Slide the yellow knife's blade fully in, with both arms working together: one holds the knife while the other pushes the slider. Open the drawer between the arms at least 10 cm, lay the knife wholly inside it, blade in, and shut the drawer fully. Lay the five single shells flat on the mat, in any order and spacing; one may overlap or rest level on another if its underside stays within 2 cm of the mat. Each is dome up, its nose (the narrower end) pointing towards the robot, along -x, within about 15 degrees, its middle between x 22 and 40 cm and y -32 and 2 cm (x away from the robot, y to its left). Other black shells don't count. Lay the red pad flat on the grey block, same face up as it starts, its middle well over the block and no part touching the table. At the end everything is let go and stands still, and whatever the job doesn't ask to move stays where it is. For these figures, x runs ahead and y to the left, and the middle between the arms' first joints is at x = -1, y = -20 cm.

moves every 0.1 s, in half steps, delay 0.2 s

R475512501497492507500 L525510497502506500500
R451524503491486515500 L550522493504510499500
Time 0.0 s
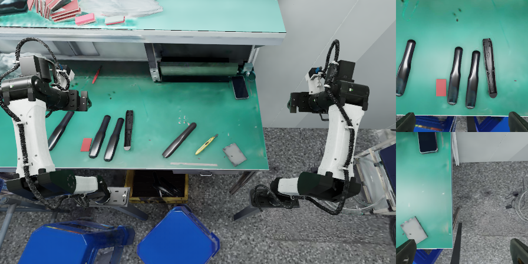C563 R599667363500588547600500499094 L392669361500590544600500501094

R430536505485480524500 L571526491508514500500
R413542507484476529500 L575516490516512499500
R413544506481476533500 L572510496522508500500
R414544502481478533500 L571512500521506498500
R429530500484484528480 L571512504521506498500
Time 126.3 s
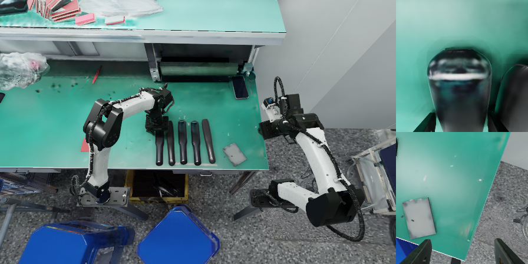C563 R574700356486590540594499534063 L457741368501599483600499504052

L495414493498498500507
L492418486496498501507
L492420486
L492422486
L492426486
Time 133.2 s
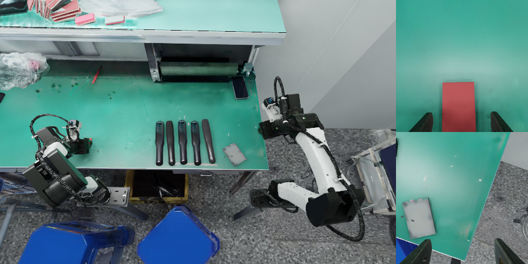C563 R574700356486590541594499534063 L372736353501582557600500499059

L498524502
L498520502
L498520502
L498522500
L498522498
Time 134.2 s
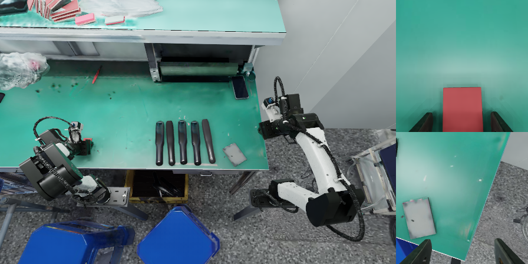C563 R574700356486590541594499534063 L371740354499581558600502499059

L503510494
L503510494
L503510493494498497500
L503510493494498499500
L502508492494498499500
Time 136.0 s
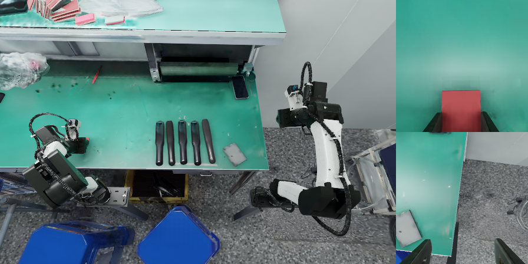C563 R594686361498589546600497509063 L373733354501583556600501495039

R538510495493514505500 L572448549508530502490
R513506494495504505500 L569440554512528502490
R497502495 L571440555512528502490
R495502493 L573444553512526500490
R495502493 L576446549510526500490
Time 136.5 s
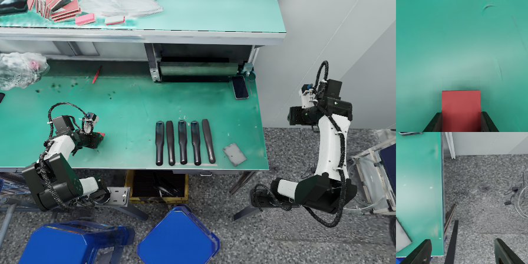C563 R602687362503590543600498499063 L389732359515585551596499474039

R496504491 L576450547510524500490
R498504491 L579454546509524498490
R497504493 L579456544509524498490
R497502495 L581456544509522498490
L583456543509522498490
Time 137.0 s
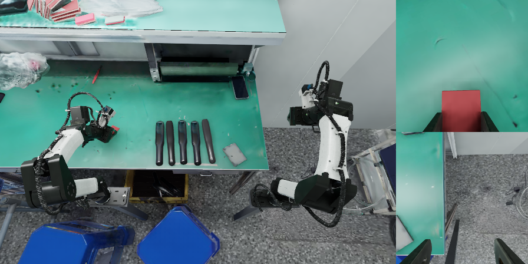C563 R602687361501590543600499500063 L407728366526584547588500452039

L584456541509522498490
L584456541509522496490
L586456539511522496490
L588456538511522496490
L593456534511522496490
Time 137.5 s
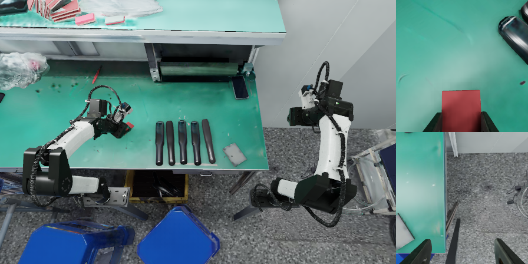C563 R602687361500591542600500500063 L422726370533585542579499438039

L593454536511522494490
L593456534511520494490
L595456533511520494490
L598458529511520494490
L598456529512522492490
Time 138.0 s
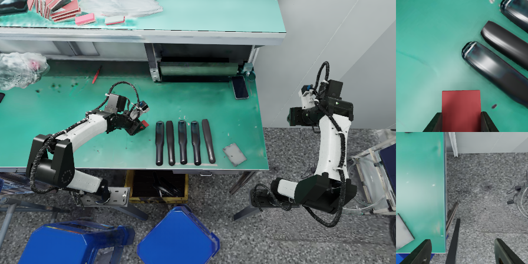C563 R602687361500591542600500500063 L440725372540585534567499426039

L599458525512522492490
L599458523510520492490
L602458518510522492490
L603460516510522492490
L602462510508522491490
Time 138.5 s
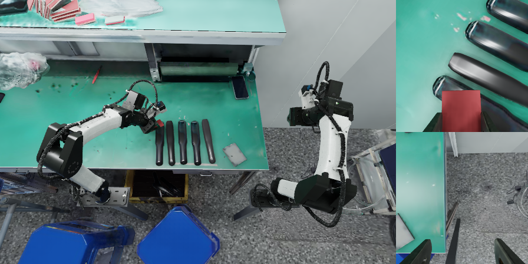C563 R602687361500591542600500500063 L458724373545585528554499416039

L603464506508522491490
L602464501506522491490
L602466499505522493490
L601466495505522493490
L602468489503522493490
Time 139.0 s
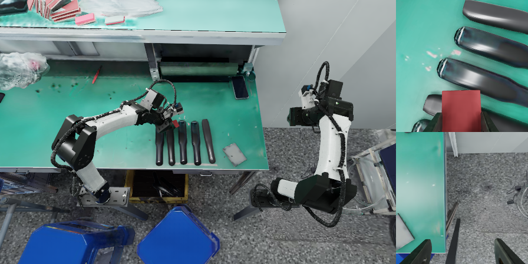C563 R602687361500591542600500500063 L476724372549584522540500408039

L601470485503522493490
L599472485503524493490
L600472481503524493490
L598472478503526493490
L599472472502526492490
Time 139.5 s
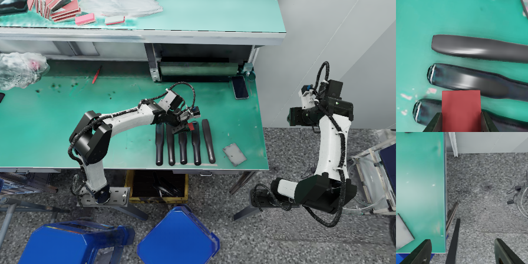C563 R602687361500591542600500500063 L493724369552584515526500404039

L599472470502528492490
L599474464502528492490
L597474460502530492490
L597476454500530492490
L597476454500532492490
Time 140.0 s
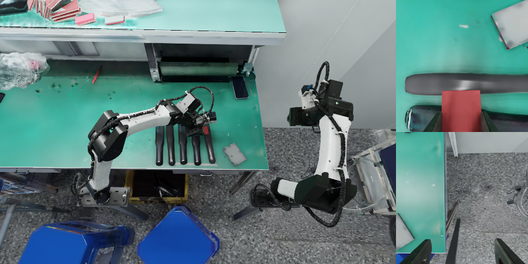C563 R602687361500591542600500500063 L511725365553584508513501401039

L593476449500532492490
L592478447498532491490
L589478442497532493490
L587478440497532493490
L560478453497524493490
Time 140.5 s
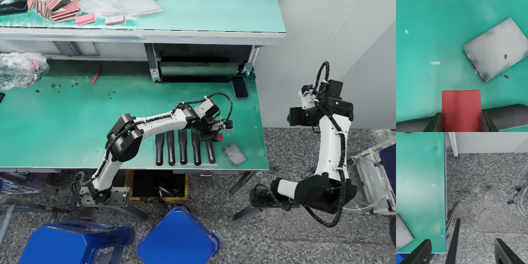C563 R602687361500591542600500500063 L527726357554584500497502400039

L552480453497522493490
L547478456497522495490
L557476460497522493490
L543478466497518493490
L534480460495518495490
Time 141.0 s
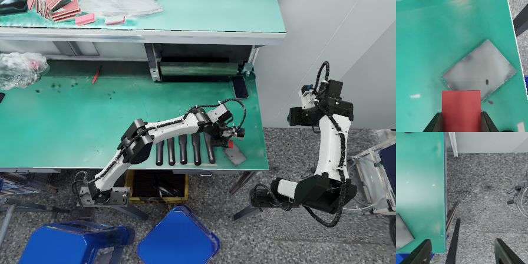C563 R602687361500591542600500500063 L538726350554584494486502401039

L530480463495518495490
L535478468496516491490
L530478469496516491490
L529478467497514493490
L530476469497514493490
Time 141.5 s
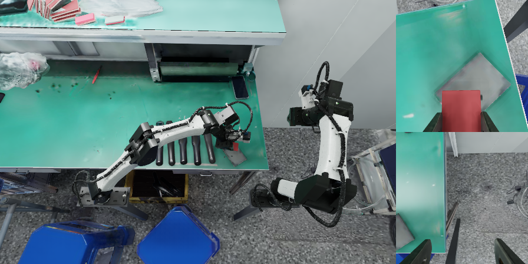C563 R602687361500591542600500500063 L543727347553584490480501402039

L530476469497514493490
L526478470497514493490
L519482475495512493490
L512480478495510493490
L514478480495510493490
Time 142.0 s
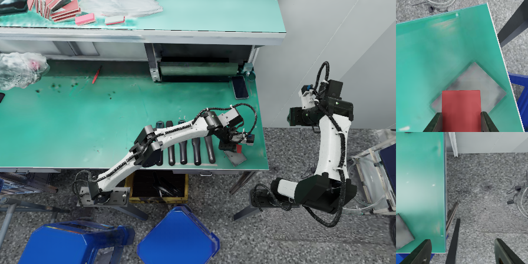C563 R602687361500591542600500500063 L547727345553584489477501403039

L514476482498510491490
L514476482498510491490
L511480484497508493490
L511482488499506494490
L507486493
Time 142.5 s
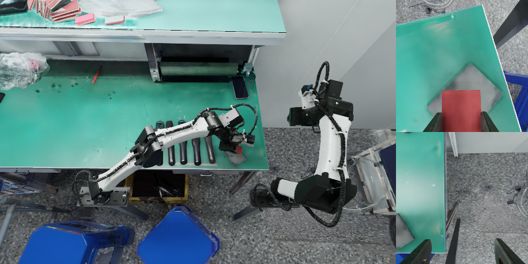C563 R602687361500591542600500500063 L547726343553584486475500403039

L503496496
hold
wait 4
L504516503500490500490
L507532503500480500490
L507552503500480500490
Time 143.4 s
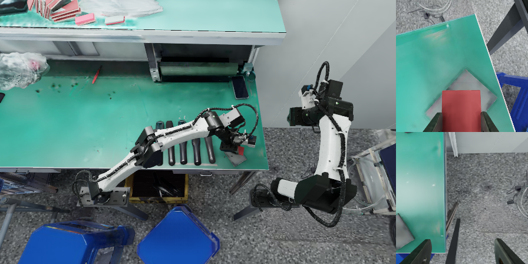C563 R602687361500591542600500500063 L548725342555582485472500404039

L511544508503482494490
L519520518506486489490
L520510522509490485490
L520504522509490487490
L513510519508490491490
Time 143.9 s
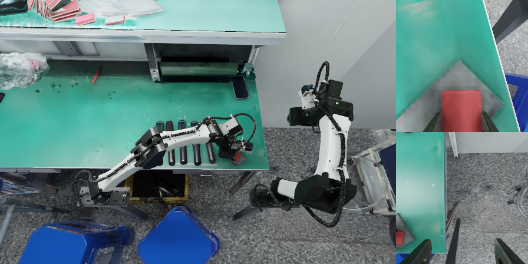C563 R602687361500591542600500500063 L548738340552584485477497403039

L509508518505490495490
L505508517505490497490
L503508515504492499490
L501508515504492499490
L501508515504492499518
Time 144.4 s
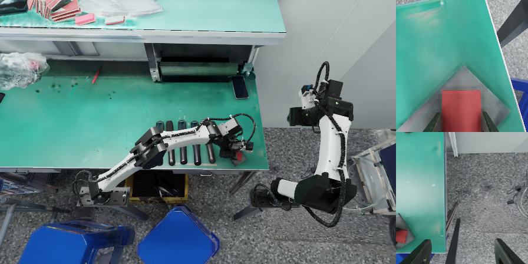C563 R602687361500591542600500500063 L549738340555582486477499403039

L501508515504492499518
L500506512504492501513
L500506512504492501500
L500506512504494501500
L498506512504494501500
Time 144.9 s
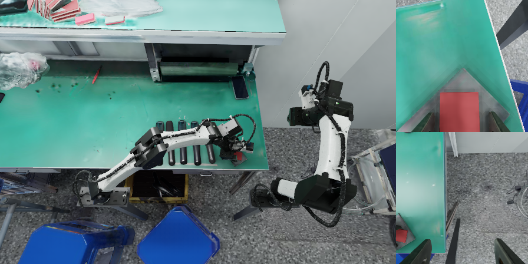C563 R602687361500591542600500500063 L550738340556582486478498402055

L498488510
L496470509
L496442509
L496416509
L495392505502498500530
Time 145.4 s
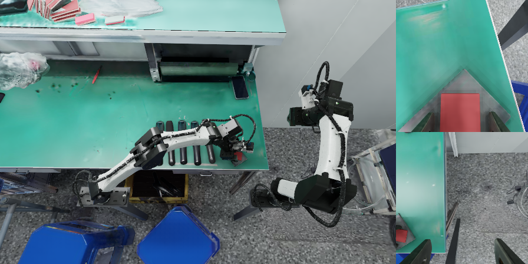C563 R602687361500591542600500500063 L550738341556582489480500402055

L494382499498500500530
L485386493498502500515
L482388490498502498500
L478426488
L478440490
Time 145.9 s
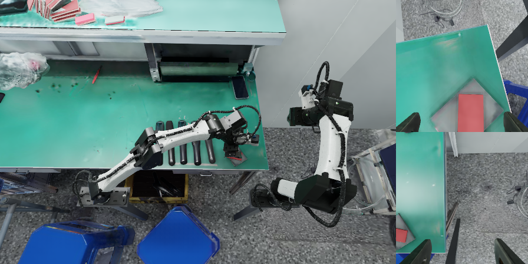C563 R602687361500591542600500500063 L552723343559580492481504402084

L485442491
L489440494
L491438494
L493440495499502494500
L493446495
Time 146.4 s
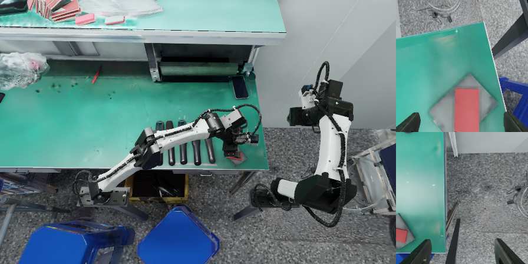C563 R602687361500591542600500500063 L550722342556582491481502402084

L494456497
L496472497
L498492498
L500508498
L500512500
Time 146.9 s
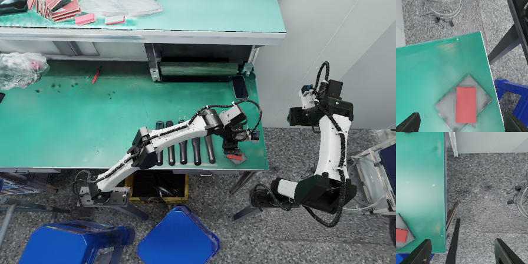C563 R602687361500591542600500500063 L550713342559580492481504402084

L500512502
L502512502
L502512502
L502512500
L502512500
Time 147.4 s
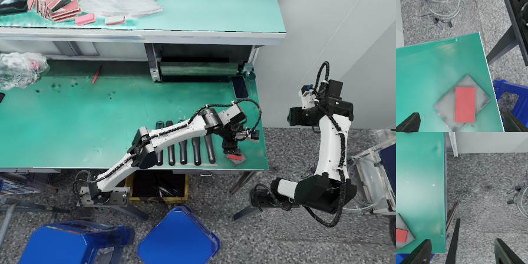C563 R602687361500591542600500500063 L549713342559580490481502402084

L502512500
L502512500
L502510500
L502510500
L502510500
L502510500
L502510500
L502510500
L502510500
L502506500
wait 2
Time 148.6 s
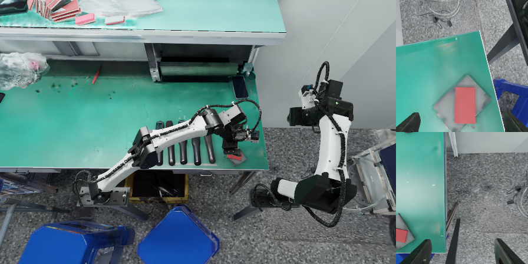C563 R602687361500591542600500500063 L550714342558581490481502402085

done
